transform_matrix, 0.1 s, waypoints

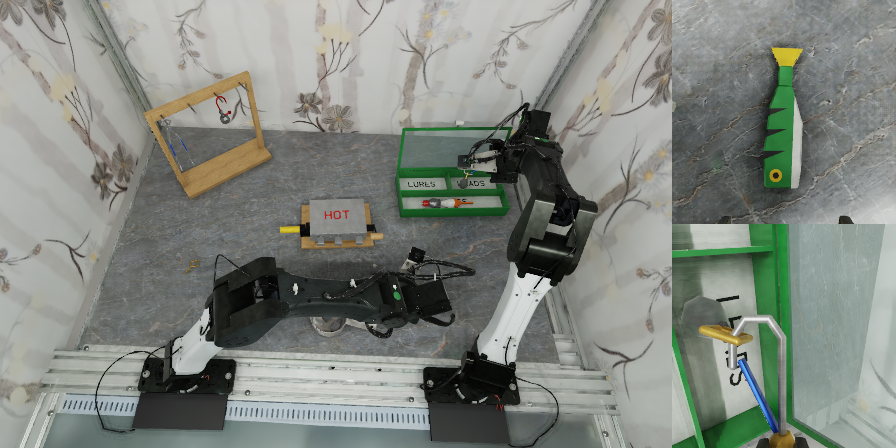R 534 -406 118, 56 6 -83, 83 2 56, 11. L 185 -159 66, 53 -23 -82, -39 -92 0, 47. Camera -149 -6 903, 53 0 -85, 3 -100 1
right matrix: -0.050 0.826 0.561 0.534 0.998 0.017 0.064 -0.406 0.044 0.563 -0.825 0.118; gripper: 0.011
left matrix: 0.752 -0.391 0.530 0.185 -0.319 -0.920 -0.226 -0.159 0.576 0.001 -0.817 0.066; gripper: 0.047

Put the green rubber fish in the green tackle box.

right matrix: -0.056 0.836 0.545 0.532 0.997 0.022 0.070 -0.399 0.047 0.548 -0.835 0.099; gripper: 0.000
left matrix: 0.756 -0.393 0.523 0.185 -0.321 -0.919 -0.228 -0.159 0.570 0.005 -0.822 0.066
